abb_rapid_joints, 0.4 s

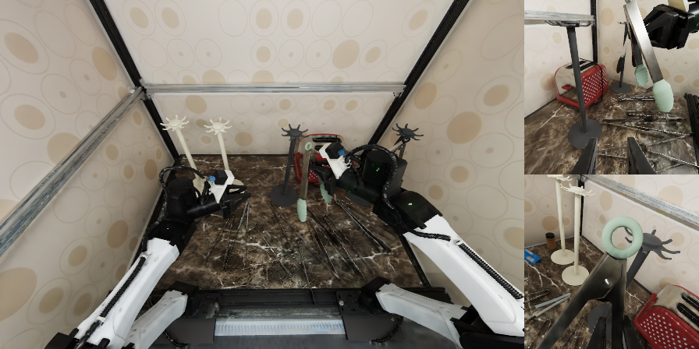R joints 27 65 70 -22 -12 -19, 320 -109 382, 74 60 -29, 67 -71 24, 13. L joints -13 57 43 3 50 7, 269 112 318, 44 -89 -11, -90 -44 3, 26. Camera -54 65 795, 64 -2 -77, -1 -100 1
T_ROB_R: MoveAbsJ [26.5,64.7,69.6,-22.2,-11.6,-18.9], vmax, fine, tool0;
T_ROB_R: g_MoveTo 13.4;
T_ROB_L: MoveAbsJ [-13.0,56.6,43.0,3.1,50.2,6.9], vmax, fine, tool0;
T_ROB_L: g_MoveTo 25.8;

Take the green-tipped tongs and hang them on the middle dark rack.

T_ROB_R: MoveAbsJ [27.6,72.6,76.4,-25.4,0.8,-17.5], vmax, fine, tool0;
T_ROB_R: g_MoveTo 0.0;
T_ROB_L: MoveAbsJ [-12.7,56.4,44.2,3.3,50.5,6.8], vmax, fine, tool0;
T_ROB_L: g_MoveTo 26.2;
